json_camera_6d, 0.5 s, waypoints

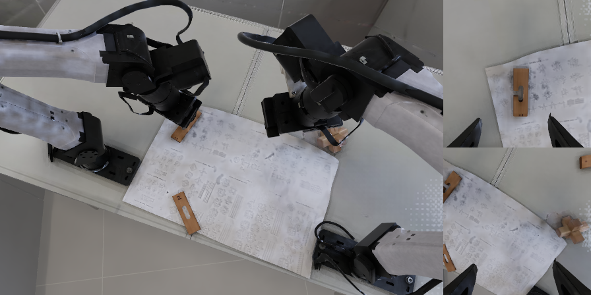R 127 -49 601, -10 12 99, 98 -17 12, 81. L -95 -84 709, 15 14 98, 84 50 -20, 70. Camera 715, 0 -38 -93
{"right": {"position": [0.127, -0.049, 0.601], "rotation": [-0.179, -0.979, 0.102, 0.979, -0.167, 0.117], "gripper": 0.081}, "left": {"position": [-0.095, -0.084, 0.709], "rotation": [0.517, -0.855, 0.046, 0.844, 0.499, -0.196], "gripper": 0.070}}

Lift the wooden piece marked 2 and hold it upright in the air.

{"right": {"position": [0.047, 0.002, 0.627], "rotation": [-0.260, -0.962, 0.086, 0.961, -0.250, 0.116], "gripper": 0.075}, "left": {"position": [-0.110, -0.037, 0.732], "rotation": [0.517, -0.856, -0.010, 0.839, 0.509, -0.193], "gripper": 0.060}}
